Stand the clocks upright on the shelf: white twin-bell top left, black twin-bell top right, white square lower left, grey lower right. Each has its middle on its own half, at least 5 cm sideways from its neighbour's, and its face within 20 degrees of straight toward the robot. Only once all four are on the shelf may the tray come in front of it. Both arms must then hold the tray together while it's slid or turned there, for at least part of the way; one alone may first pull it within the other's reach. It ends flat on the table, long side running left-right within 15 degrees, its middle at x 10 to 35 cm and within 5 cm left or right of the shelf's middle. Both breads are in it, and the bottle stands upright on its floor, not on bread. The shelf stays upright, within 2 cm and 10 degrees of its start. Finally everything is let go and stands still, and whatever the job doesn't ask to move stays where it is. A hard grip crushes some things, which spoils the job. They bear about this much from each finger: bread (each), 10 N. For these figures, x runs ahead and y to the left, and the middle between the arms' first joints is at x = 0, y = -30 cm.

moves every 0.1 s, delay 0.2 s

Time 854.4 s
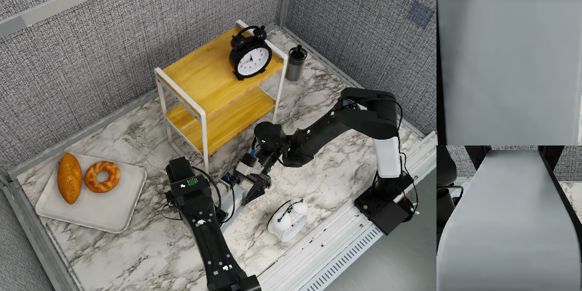C558 R508736355440515421422510562045 L494731339524595517577492436047

R500495500 L500502499499500499505
R501494499 L500503499
R501494499 L501503499
R501494499 L501503499
R501494499 L501503499
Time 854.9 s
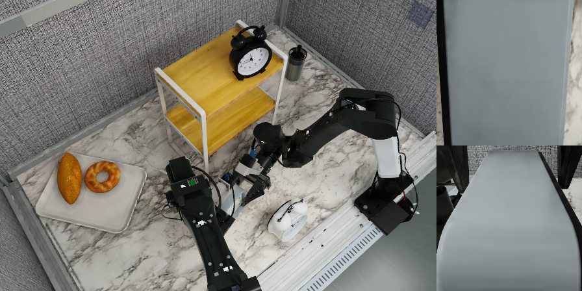C558 R508737355439516422423511562045 L493730339524595518577493436086

R501494499 L501503499
R501495499 L501503499
R501495499 L498491497
R501495499 L495478495
R510488513500500501490 L491465494
R520481528500501500490 L492459490500500500500
R535467541500504500490 L505452494509496495500
R547462550499507498490 L517447499519491491500
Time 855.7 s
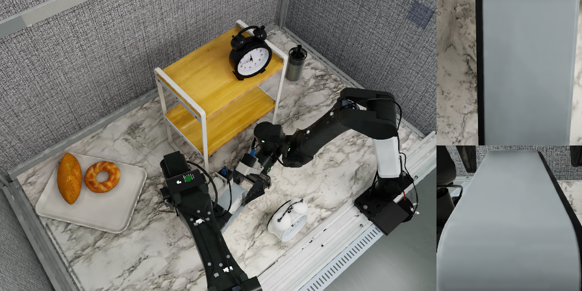C558 R509735356440515422422510562045 L491723341523595521577495437086

R556461546498508496490 L529446507526489485500
R559463539496508495490 L534445514530488480500
R559464535496510495490 L532454518527490478500
R558465534496511496490 L528462520523493479500
R555463534497514498490 L519477515514496484500
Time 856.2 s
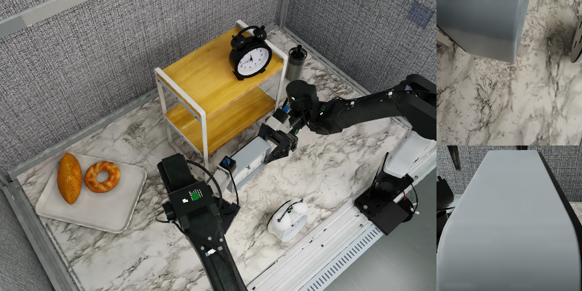C558 R525711377428511432431502573045 L497704341531583547583501444086

R553461533498516500490 L510486511509498490500
R550457532501519501490 L506493508505499495500
R548452533503520503490 L503497505503500498500
R547449535506524503490 L502498503
R546451536506526503490 L502498503
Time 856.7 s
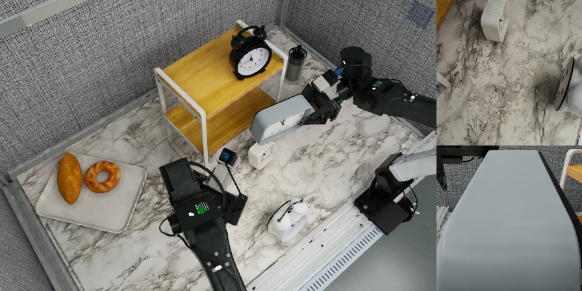C558 R547688393412507453453490587045 L502697345539570559586495449086

R544454541505529501490 L502499502
R542456546505531501490
R536466560501529499490
R531476572497527497490
R520499583490520496490
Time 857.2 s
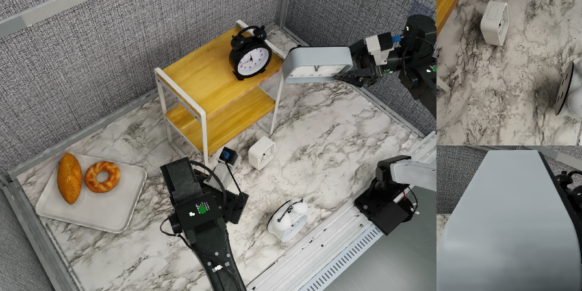C558 R566662409400503493492467594045 L503697346540569560586495449086

R511522594483515494490
R497550590477508493490
R488561582477504493490
R480569567479499493490
R473568557483494494490
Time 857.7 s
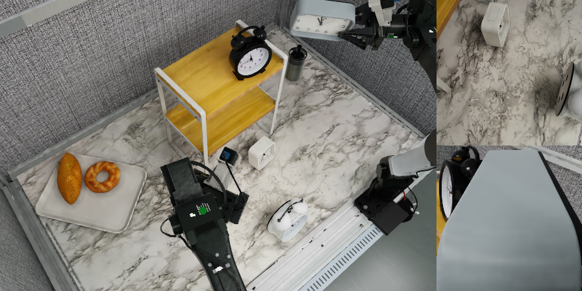C558 R572662441401508511509477597045 L503697346540569561586496449086

R468568547486491495490
R468570542487490496490
R470569531488490497490
R471565525489489498490
R476554515491490499490
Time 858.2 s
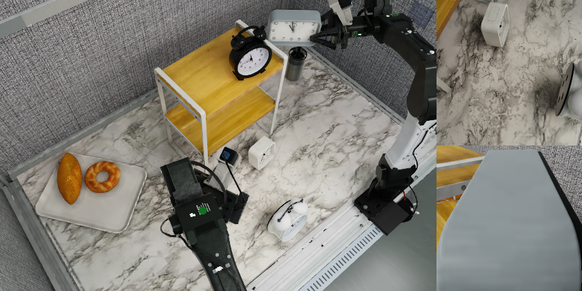C558 R561688464401515500500498600045 L503697346540569561586496449086

R480544509492491500490
R489527500494494501490
R495514496495495502490
R498506494496496502490
R499505494495496502490
